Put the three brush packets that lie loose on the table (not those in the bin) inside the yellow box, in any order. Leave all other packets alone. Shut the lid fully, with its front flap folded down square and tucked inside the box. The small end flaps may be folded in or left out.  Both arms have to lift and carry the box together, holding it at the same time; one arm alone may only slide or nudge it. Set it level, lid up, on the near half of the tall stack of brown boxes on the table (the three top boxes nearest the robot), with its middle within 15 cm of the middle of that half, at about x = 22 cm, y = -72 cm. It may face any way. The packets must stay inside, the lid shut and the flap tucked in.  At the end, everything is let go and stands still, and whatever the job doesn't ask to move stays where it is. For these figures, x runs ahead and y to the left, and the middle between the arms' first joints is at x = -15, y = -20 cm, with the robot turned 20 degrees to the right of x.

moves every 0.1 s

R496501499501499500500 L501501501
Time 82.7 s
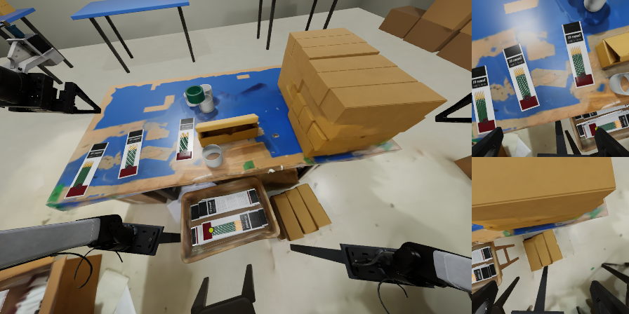C558 R618555304502588547600502492095 L396553322503587548600502491095

R493502498502498500500 L502503501500500499500
R483504496504495500491 L504507503500499497500
R473502495507492500491 L506511504500498495500
R464502494511490500484 L510512506500498493494
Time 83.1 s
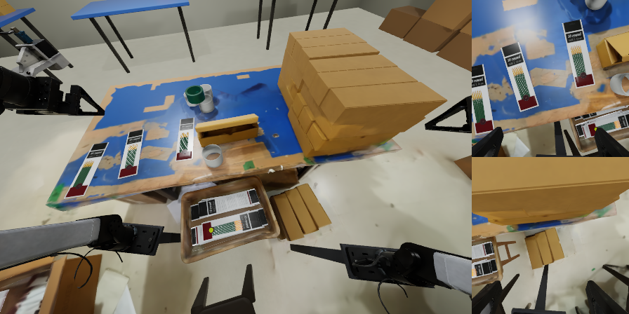C558 R612558301499588547600502498084 L396556323504588547600500492094

R460502494513489501488 L513512507501498492494
R467500497512491501494 L513508507502499492500
R468499500512492501488 L513509507502498492500
R466500501513492501488 L514509508502498491500
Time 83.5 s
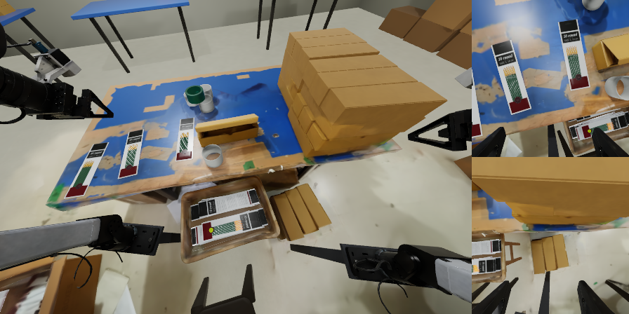C558 R600561298492584554599502512067 L399561325508588547600494494090

R468502501511492501494 L514508507502498492500
R468500499512492502490 L515510508502498491493
R466499501513493502490 L515511509502498490493
R472499501512494502494 L513508507502498492500
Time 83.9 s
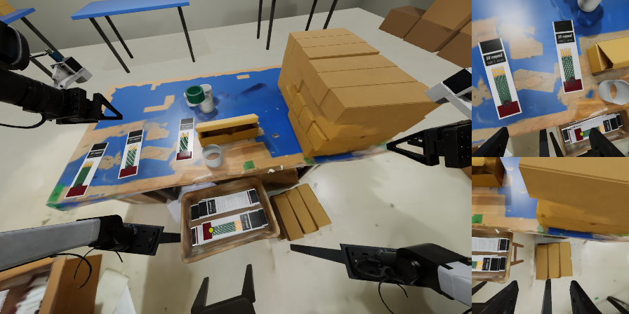C558 R588565295484580558597501525054 L402565327513588547599487496084

R471499503512495503490 L514509508502498491500
R468499505513495503491 L516510510503498490500
R474498506511497503500 L514508507502498492500
R473500510511498504494 L515508508502498491493
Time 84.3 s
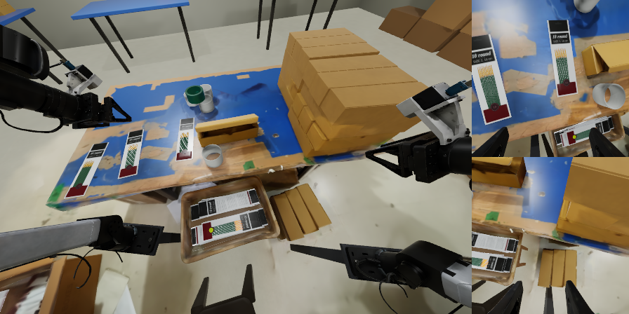C558 R578568294478576561594500534043 L405570329518586547598481498082

R473501516512500504494 L515508510503498490493
R477500514510500504500 L513508507502499492500
R475501518510501505495 L514509507502499492495
R473502525511502505495 L515508509502498491500
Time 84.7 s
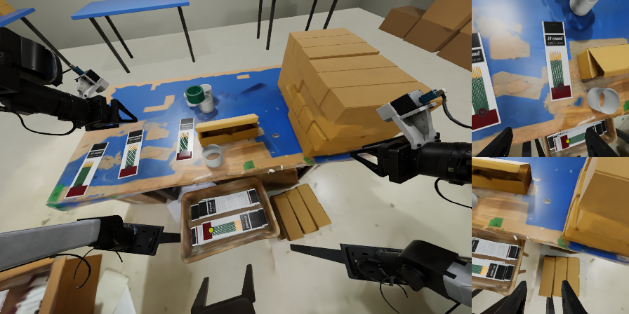C558 R571572296475572565593499536036 L408574331522585548597475500074

R475503522509501505500 L513507507502498492500
R473505524509501505500 L514508508501498491500
R471503527511502506500 L515510509502498490500
R473501523510501506500 L514509508501499491500
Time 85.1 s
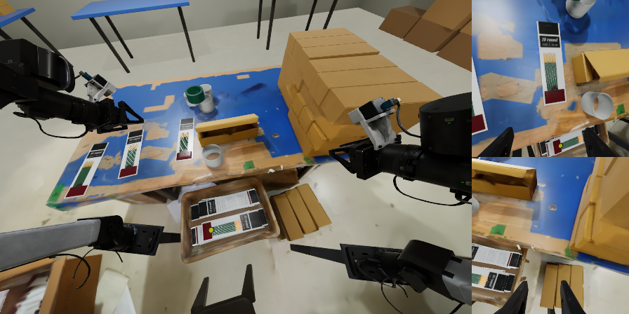C558 R563578302474570567593499538035 L410578333526583549595469502073

R472503524510502506493 L514511508501499491493
R470502527511502507493 L515511510501499490493
R474499523511502506500 L514511508500499492500
R472502524510501506500 L515513509500499491500
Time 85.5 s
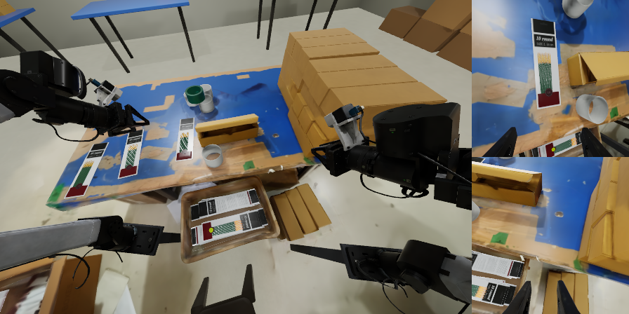C558 R555583307473566570592498538028 L413581335531581550593463503067

R469501525511501507500 L516513511501498490500
R473499522510501507500 L513512509500499491500
R471503522510501507492 L514513509500499491493
R470502525511501507492 L515512510501499491493
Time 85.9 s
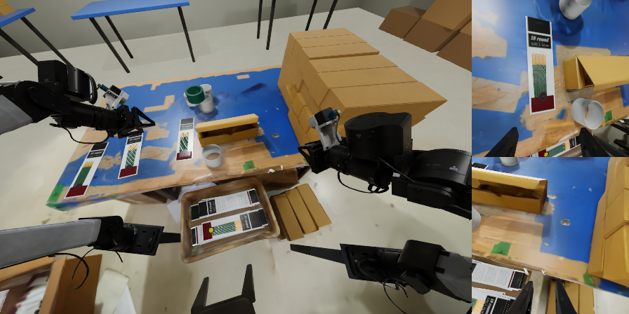C558 R547588312471562573592498539022 L416585337535579551590457505062

R473499522510501507500 L514511508501499492500
R471502522509501507500 L514512509500499491500
R468502523510501507500 L515512510500499491500
R470500522510500507500 L514511509500499491500
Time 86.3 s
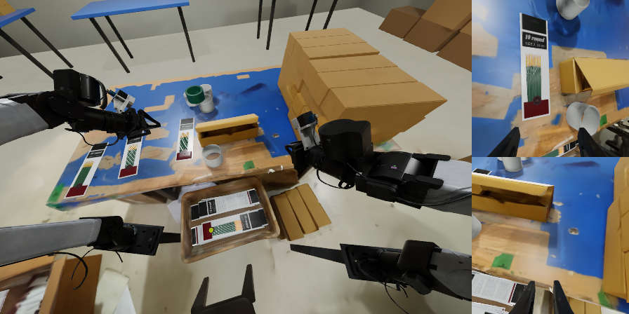C558 R539594318469559575592498539020 L419590339539576551587451507061

R468501523510500507492 L515512508500499491492
R466496526512500508492 L515511509501499491492
R467493525512500508500 L514510508501499492500
R463494527512500508500 L514512509500499491500
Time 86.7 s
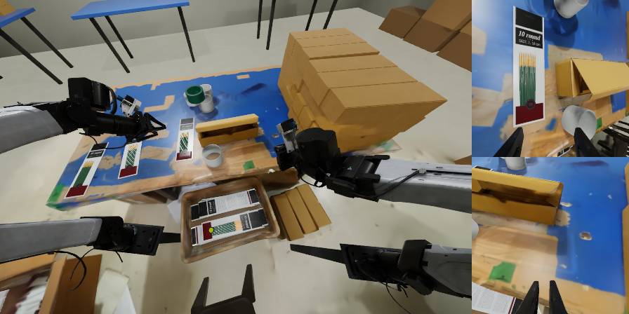C558 R532602323468556576592498540013 L422594341543574552584446508053

R461490529513500509500 L514512510500499490500
R462489528513500509500 L514511509500499491500
R462492527512499508494 L515512508500499491493
R462494528512499508494 L515511509501499491493
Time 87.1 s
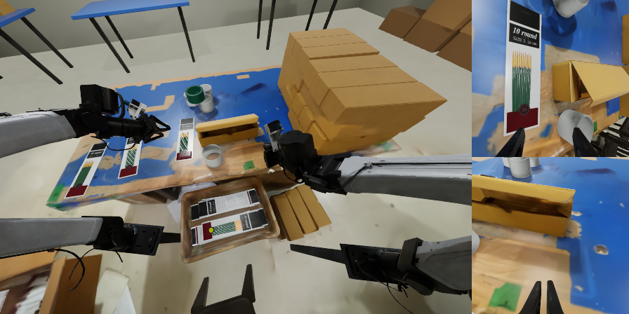C558 R522607329466551579591498541006 L425598343546571553579440510049

R464493526512500508500 L514510508501499491500
R466494525511500507500 L513511508501499491500
R470493524510500506500 L513509508501499492500
R472491524510500506500 L513508508501500492500
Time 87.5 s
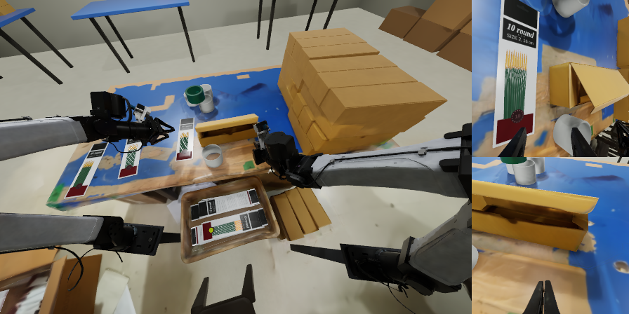C558 R514611336464545581591499541004 L427602345550568554575435512047

R478490520509500506500 L512506506501500493500
R482491517507500505496 L510505505501500494494
R484491516506500504500 L509505503500501495494
R485491515506500504500 L509505503500501495500
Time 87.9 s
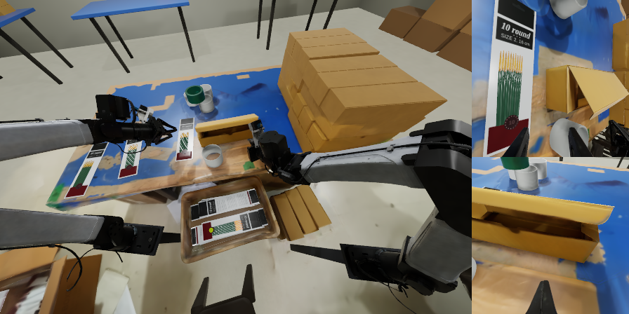C558 R510612340463542583591499541000 L429603347552565555573432512042

R487492514506500504500 L508505502500501496500
R489493513505500503500 L508505501499501496500
R490493512505500503500 L508504500499501496500
R490491512504500503500 L507505500499501496500
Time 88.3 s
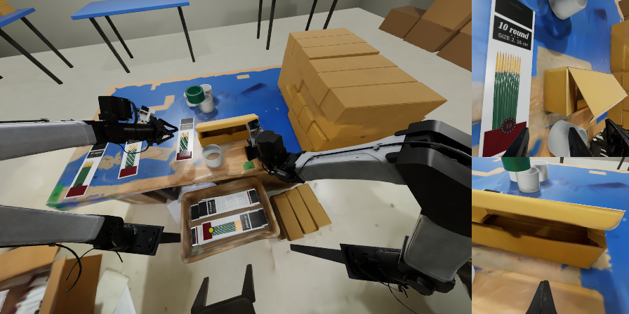C558 R508613342462541583591499542000 L429604348553564556571431513042

R491492512504500503500 L507505500499501497500
R492492511504500503500 L507505499499501497500
R493494508503499502500 L506504499499501497500
R495494507503499502500 L505504498
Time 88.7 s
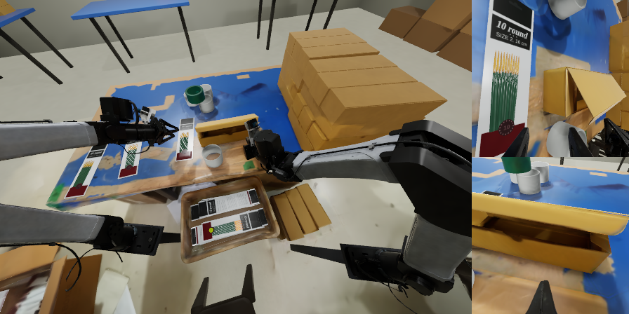C558 R506613343462540583591499542000 L430605348553563556570430513042

R495492507503499502500 L505504499
R495492507503500503500 L505504498
R495492506503500503500 L504503498
R496494505503500502500 L503501498
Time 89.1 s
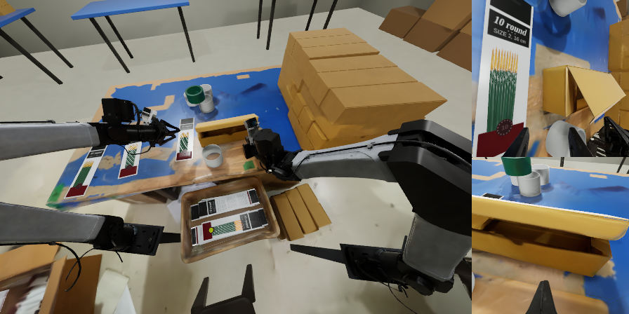C558 R506612344462539584591500542000 L431606348554563555569429513042

R497496503
R498497502
R499498501
hold
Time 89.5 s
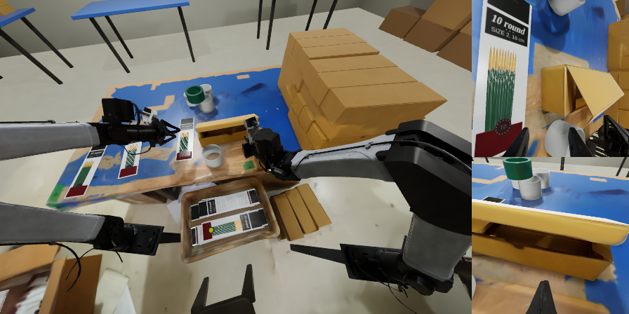C558 R505611345461537584591500542000 L431605347555563555569429513042

hold
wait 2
R499503504499499499500 L501502502
R498506507498498498500 L501503504501499501500
R496507518498497498500 L505505505
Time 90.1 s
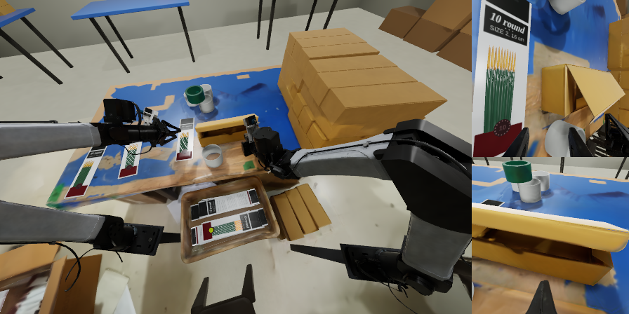C558 R504610347461536585591500542000 L432606348556563555569428512042

R495509526497496497500 L508505506502498501500
R495510530497495497500 L510507507501497501500
R495511529497495497500 L510508508501497502500
R496508519497496497500 L510508509501496502500
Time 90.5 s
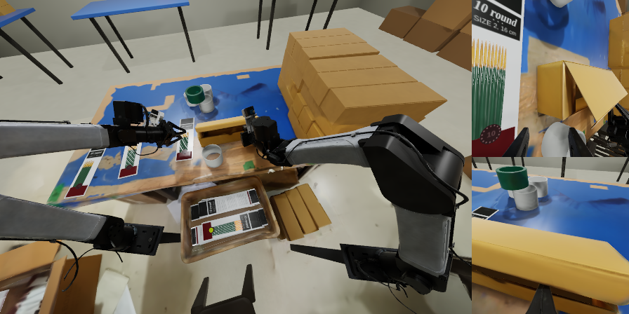C558 R503610359459535584590500543000 L437609348556563554569428512042

R496505511497497497500 L509508509502496501500
R496490504499498499500 L509507509502496501500
R496474504502498500500 L509507509502496501500
R497476502 L505504508502496501500
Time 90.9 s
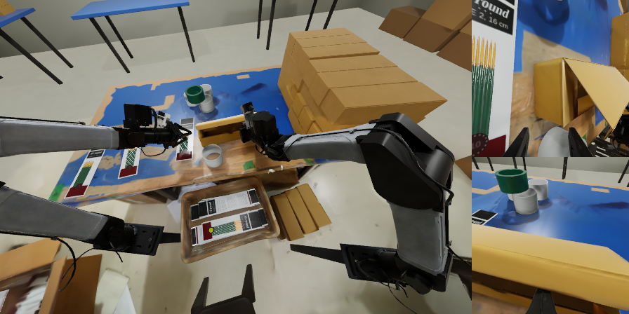C558 R502608362458534584590499545000 L442612349556563554569428513042

R498475505502498501500 L507501510503496501500
R498471509503499501500 L510499513503496501500
R497472515503499501500 L514501513503497501500
R497475518503499501500 L515501514503498501500
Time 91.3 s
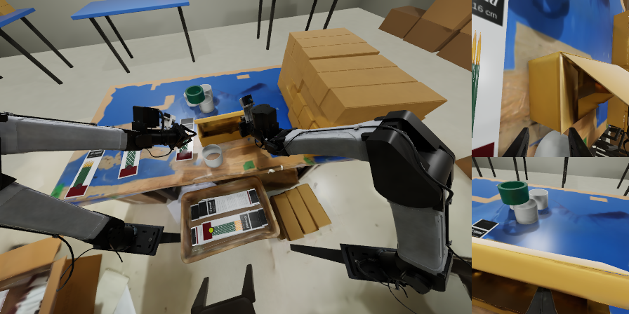C558 R501600366457530585589499545000 L446615349556564553569429513042

R496482520 L509500513504497501500
R496493521 L504500512504497501500
R495503523496498497500 L500498510503497501500
R495507523495498496500 L498498509502497501500
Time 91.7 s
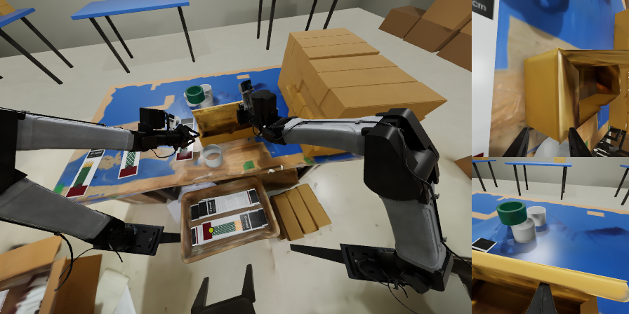C558 R499593375457525587589500545000 L449617350556563554569429513042

R495510523495499496500 L498499506
R495512523495499496500 L498499504501499500500
R495517521495499496500 L498498504
R496520519495498496500 L498499503
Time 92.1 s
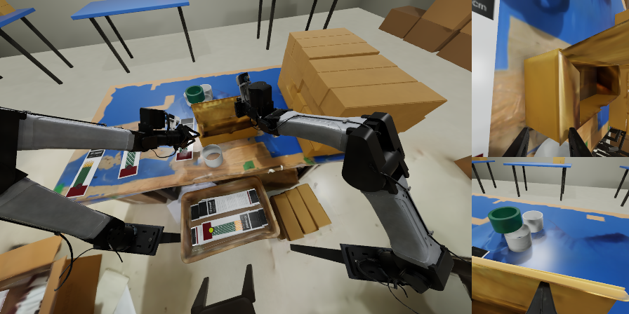C558 R498592384457525587590500544000 L449617350556563554569428513042

R496523517495498497500 L498499503
R497525516495498497500 L498499503
R497523513496499497500 L495499504501498506500
R497521509496499497500 L492498505500497512500
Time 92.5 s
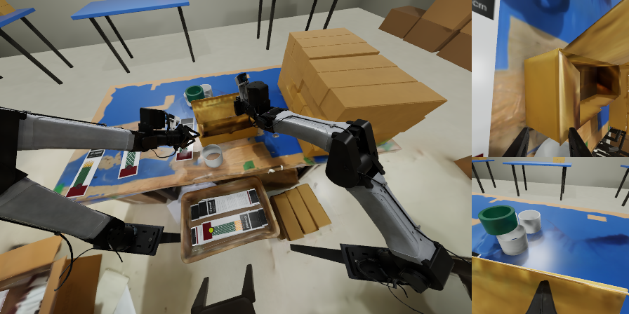C558 R497596390457525587590500545000 L449617350555564554569429514042

R501512503496500498514 L492497506499497520500
R505503498497501498506 L492493508499498525500
R513500493495503498505 L492492508499498529500
R521498490494505498500 L490495506498498531500
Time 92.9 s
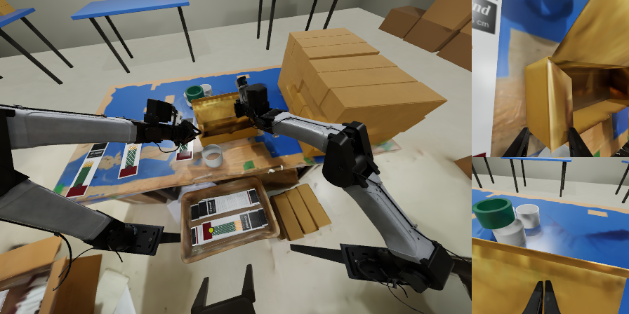C558 R498601390458530586590499544005 L450614353542573554582444513042

R532494484492507497510 L488497505498497533504
R539481482492509497508 L487499504497497534500
R544472480492510497515 L486500503497497533500
R545471479492511497511 L484498503497497531500
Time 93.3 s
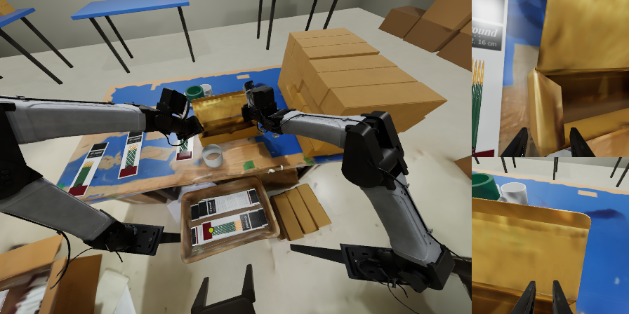C558 R509603385466540585592497538022 L452612355521581554593467513045

R540479480491510496506 L483497502497497527500
R541489478490510495514 L483496502498497525500
R543496475488510494514 L485495501498497524500
R547499471487510493507 L487494501498498524500
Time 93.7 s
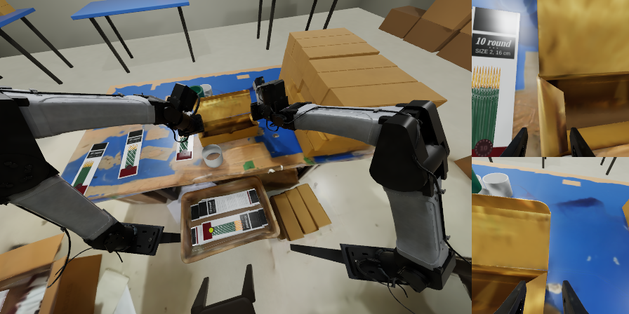C558 R520601379476549584595495531038 L452611357505585553598485514045

R537494477490508495500 L488494501499498520500
R538488478492508496513 L487493502499498522505
R538487478492508496513 L487491502499498524505
R537490477491508496507 L488490503499498523500
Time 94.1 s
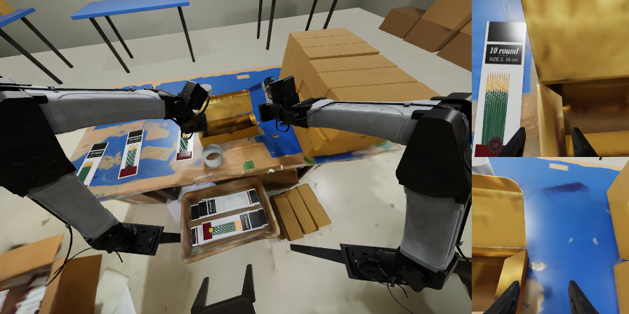C558 R530600375484557581597493525051 L453610358492584553599501514049

R531489481493507497500 L489489502499498526500
R525490484495506497500 L487488502498498530500
R518494485496504498500 L487486504498498532500
R512495487496503498500 L486485502498498534500
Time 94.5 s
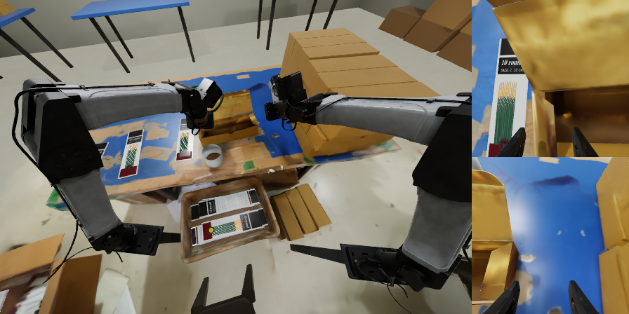C558 R535599373488560579597491522051 L456607361475581553597520514049

R510494489497502499500 L484484500498498534505
R508492490 L483484500498497533505
R508490491 L482487497498498526500
R507490491 L482489497499498522500
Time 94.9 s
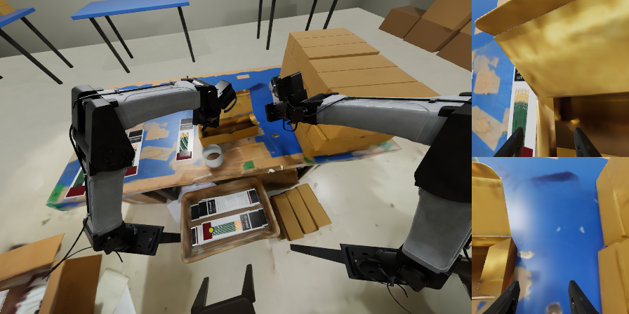C558 R536599371489561578597491521051 L457605363459574553590541514053

R506491493 L484489497500498518500
R504494496 L490489502501498516500
R503500498 L493490502501498514500
R502505498 L493493501501498513500
